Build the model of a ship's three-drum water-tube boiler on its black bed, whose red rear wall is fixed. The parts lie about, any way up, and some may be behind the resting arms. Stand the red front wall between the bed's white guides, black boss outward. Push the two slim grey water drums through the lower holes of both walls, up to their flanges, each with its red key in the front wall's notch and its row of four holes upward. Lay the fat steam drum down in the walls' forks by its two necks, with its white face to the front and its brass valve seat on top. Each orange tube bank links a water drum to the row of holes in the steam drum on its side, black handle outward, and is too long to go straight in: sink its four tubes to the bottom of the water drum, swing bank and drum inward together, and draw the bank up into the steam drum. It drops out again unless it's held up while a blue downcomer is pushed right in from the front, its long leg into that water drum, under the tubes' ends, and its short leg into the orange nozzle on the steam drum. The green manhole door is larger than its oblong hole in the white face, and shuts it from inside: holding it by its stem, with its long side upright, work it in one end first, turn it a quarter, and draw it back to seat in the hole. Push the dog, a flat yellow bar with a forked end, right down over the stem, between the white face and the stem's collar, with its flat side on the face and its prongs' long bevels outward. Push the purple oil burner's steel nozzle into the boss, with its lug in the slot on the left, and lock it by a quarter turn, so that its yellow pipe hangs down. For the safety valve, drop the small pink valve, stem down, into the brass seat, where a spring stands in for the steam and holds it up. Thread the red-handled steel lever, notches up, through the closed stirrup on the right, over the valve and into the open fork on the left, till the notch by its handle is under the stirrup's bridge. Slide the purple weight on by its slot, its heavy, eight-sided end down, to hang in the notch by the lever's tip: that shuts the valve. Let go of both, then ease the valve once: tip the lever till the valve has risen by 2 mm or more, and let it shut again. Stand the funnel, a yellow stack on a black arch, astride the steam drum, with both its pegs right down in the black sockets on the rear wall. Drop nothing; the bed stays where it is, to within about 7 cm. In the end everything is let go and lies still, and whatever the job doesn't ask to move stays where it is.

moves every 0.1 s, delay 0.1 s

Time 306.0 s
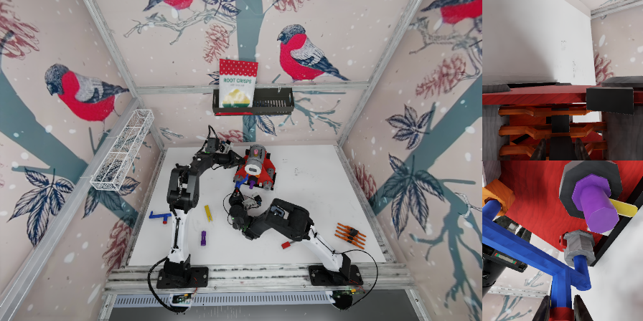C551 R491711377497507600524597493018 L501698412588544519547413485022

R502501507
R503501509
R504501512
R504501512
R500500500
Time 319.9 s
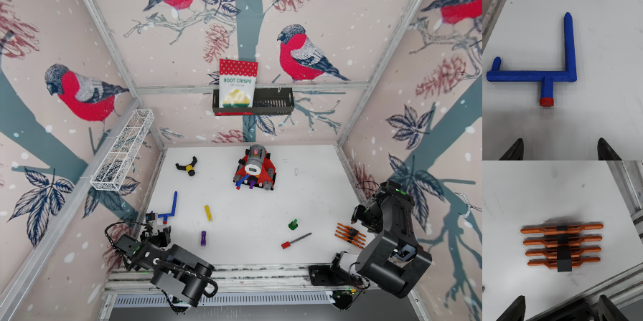C551 R619702320503600501582499443059 L406716331499566575600494506059

R500523498498496502500 L483504516502496506500
R497526499498497502500 L483497512503497507500
R496526498498498502500 L484492510504498508500
R498515500 L487494506503499507500
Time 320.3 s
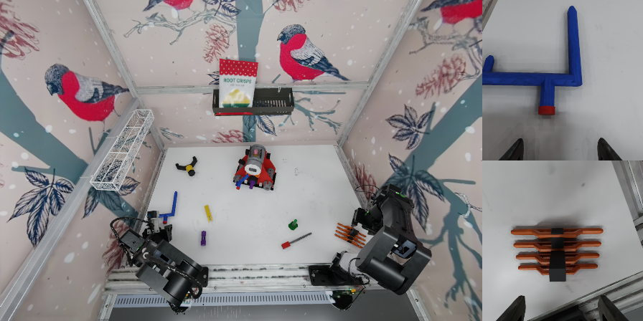C551 R620707319502600500585499447059 L405719334499567574599493508059

R498509500 L490495505503499506500
R497505499 L491496504502499505500
R496505497 L492496504502500505500
R495505496498501502500 L492496504502500505500
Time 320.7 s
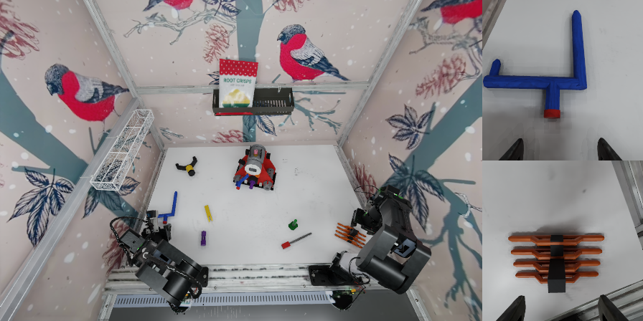C551 R621708320503600502585498448059 L404719335497566575599494509059

R495505496498501503500 L493496504502500505500
R494505495498501503500 L493496504502500505500
R494505495497501503500 L493496504502500505500
R494505495497500503500 L493496504502500505500
R494505495497500503500 L493496504502500505500
R494505495498500503500 L493496504502500505500
R494505495498501503500 L493496504502500505500
R494505495498501503500 L494496503502500504500
